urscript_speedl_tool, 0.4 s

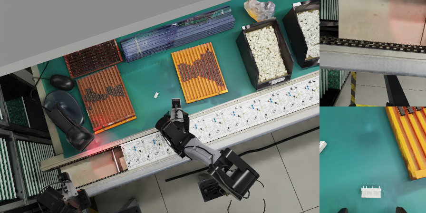R 62 1303 218, -1 71 70, 100 -2 4, 49. L -304 1233 -113, -7 99 15, 91 0 42, 30. Camera 1337, 0 98 19, 100 0 0

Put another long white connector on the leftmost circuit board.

speedl(in_tool([0.000, 0.000, 0.001, 0.00, -0.01, 0.00]), a=5) # right
rq_move(117) # right
speedl(in_tool([0.000, 0.000, 0.000, 0.00, 0.00, 0.00]), a=5) # left
rq_move(172) # left
